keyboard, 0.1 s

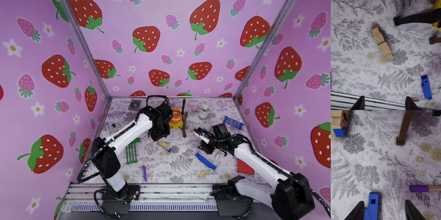R 216 768 364, -45 82 35, 62 0 78, 49. L -25 696 376, 15 98 8, 90 -17 41, 49. Camera 882, -1 77 64, 100 1 0

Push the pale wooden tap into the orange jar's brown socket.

L> d7 f12 q4 j1
